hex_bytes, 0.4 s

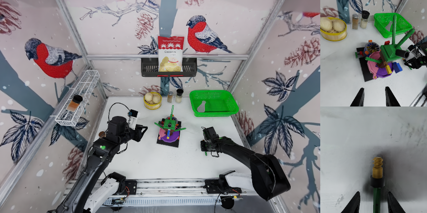R 320 877 368, 0 95 32, 100 0 -2, 40. L -88 610 364, 57 51 64, 82 -30 -49, 29. Camera 901, 0 76 65, 100 -1 0

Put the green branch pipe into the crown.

8047F98017FD7F980593A800800800800800800B2E
